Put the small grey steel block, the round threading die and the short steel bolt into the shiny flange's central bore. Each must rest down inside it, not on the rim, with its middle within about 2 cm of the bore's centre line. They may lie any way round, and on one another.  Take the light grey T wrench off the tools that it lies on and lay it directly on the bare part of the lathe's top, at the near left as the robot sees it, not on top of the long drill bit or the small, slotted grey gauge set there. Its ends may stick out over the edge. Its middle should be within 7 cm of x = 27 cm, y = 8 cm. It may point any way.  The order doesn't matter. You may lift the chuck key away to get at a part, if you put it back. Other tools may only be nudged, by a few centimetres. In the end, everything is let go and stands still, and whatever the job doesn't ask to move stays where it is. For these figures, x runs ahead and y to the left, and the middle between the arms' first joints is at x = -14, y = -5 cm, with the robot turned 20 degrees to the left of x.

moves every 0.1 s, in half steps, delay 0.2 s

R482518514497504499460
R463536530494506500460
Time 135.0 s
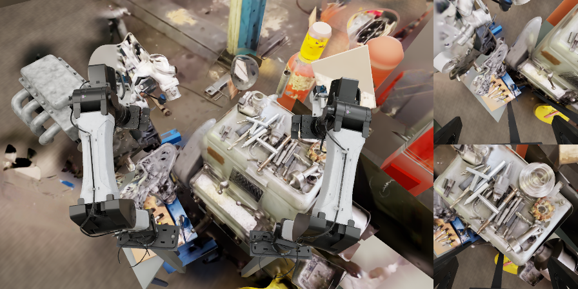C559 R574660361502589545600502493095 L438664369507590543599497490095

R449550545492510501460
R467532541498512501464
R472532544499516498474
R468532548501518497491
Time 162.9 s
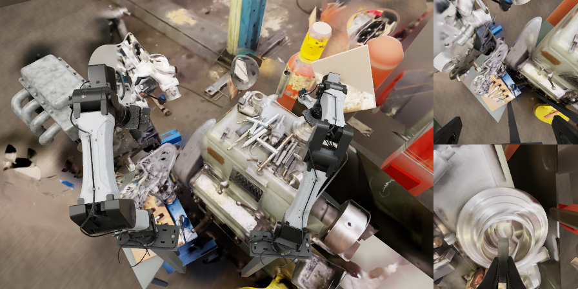C559 R604714407512598518590482539010 L438664369507590543599497490095

R507496506502492504491
R502496506502494504491
R497496508502494506491
R497496508502494506491
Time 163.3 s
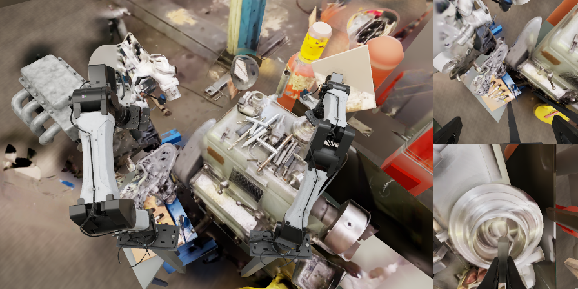C559 R606714407512598518589482541010 L438664369507590543599497490095

R497496508502496506491
R496498506502496506491
R495498504
R496498502
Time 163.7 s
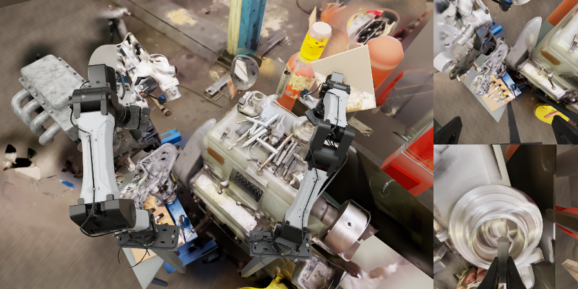C559 R606714408510598519589483542010 L438664369507590543599497490095

hold
R502514506
R506528508
R507528508
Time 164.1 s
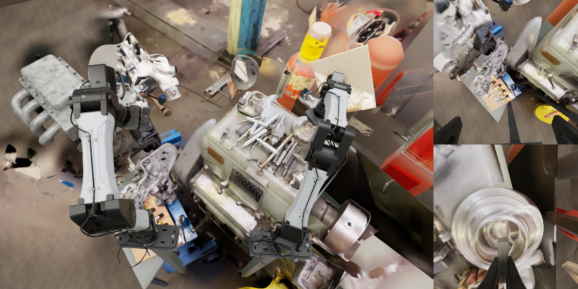C559 R605714408508598519589484543010 L438664369507590543599497490095

R508530510
R508528510
R510528509
R507526506
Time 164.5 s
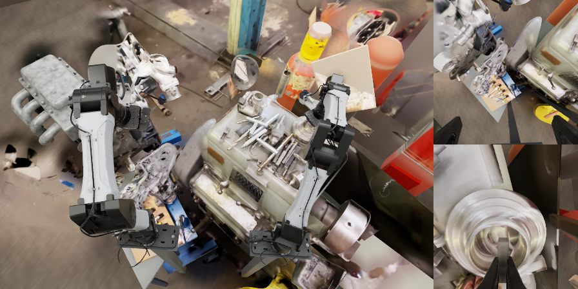C559 R606718409508598519589484543010 L438664369507590543599497490095

R508526503
R508524503
R508526503
R510528503
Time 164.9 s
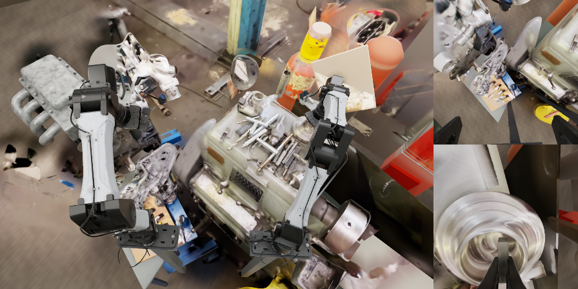C559 R608720410508598520589484543010 L438664369507590543599497490095

R507524501
R505516502
R503508503
R502506504
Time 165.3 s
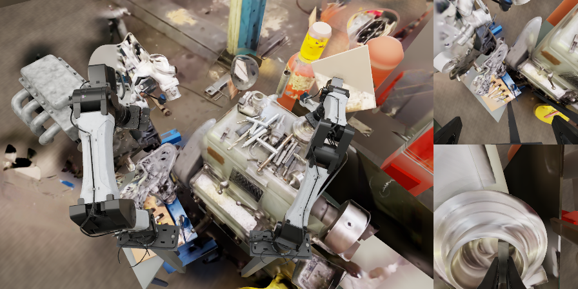C559 R608723410508598519589485543010 L438664369507590543599497490095

R502506504
R501508502
R502506504
R502506504
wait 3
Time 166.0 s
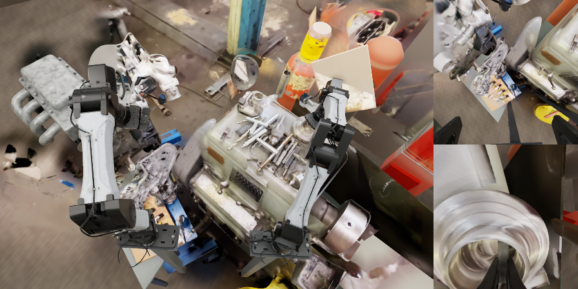C559 R608723410508598519589485543010 L438664369507590543599497490095

R503498501501502497514
R503498501501502497506
R503496501
R507496495
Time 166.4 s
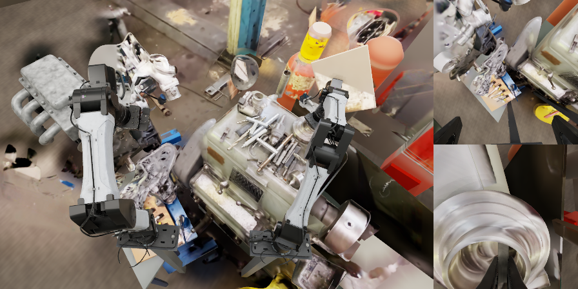C559 R608724411508598520589484543017 L438664369507590543599497490095

R504490494
R501484493
R501472493
R501458493
R502434495
R500418494
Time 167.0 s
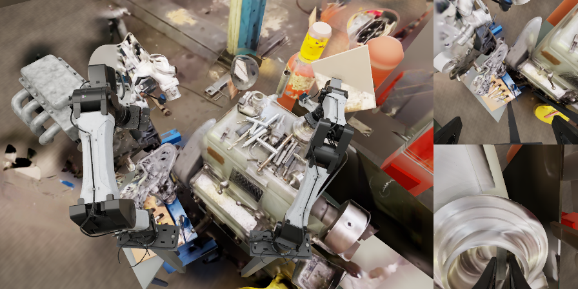C559 R609722411509598520589483543015 L438664369507590543599497490095

R497436493
R491474482493500505500
R487506473488500507500
R486510477488500507500
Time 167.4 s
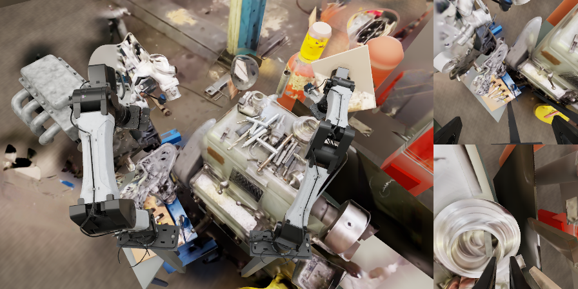C559 R610711413512596524588479542015 L438664369507590543599497490095

R488508481490500506500
R489508483492500506500
R491504489493500505500
R494502496
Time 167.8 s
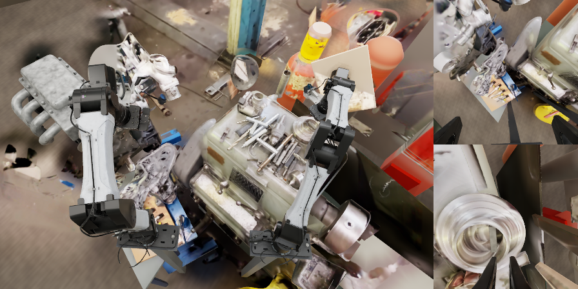C559 R609712411510597520589482543015 L438664369507590543599497490095

hold
hold
R499496503
R499496503
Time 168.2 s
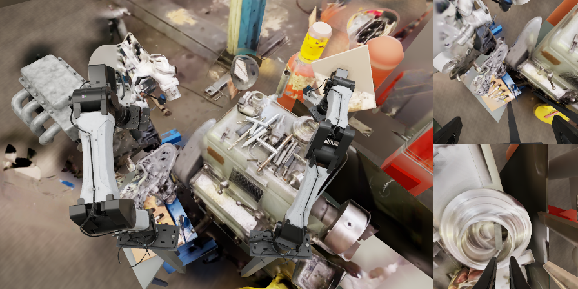C559 R609713410509598518589484543015 L438664369507590543599497490095

R500496504
R499496503
R499496503
hold
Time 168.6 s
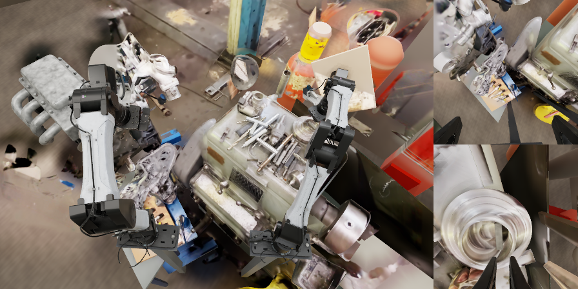C559 R609712410509598519589484543015 L438664369507590543599497490095

hold
R485484491502500499540
R468470481502500499540
R451456466503510492520
R437428461508520484500
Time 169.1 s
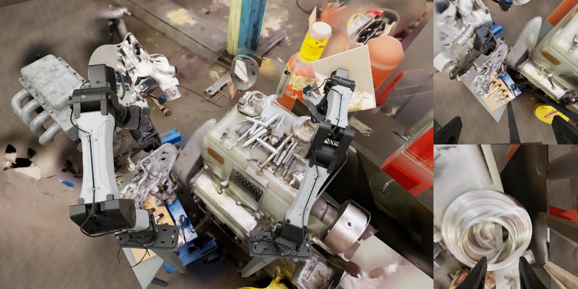C559 R607714408507599516590487542054 L438664369507590543599497490095

R452422477512520482500
R455430480516528476500
R459454469513536473500
R470476465505534476500
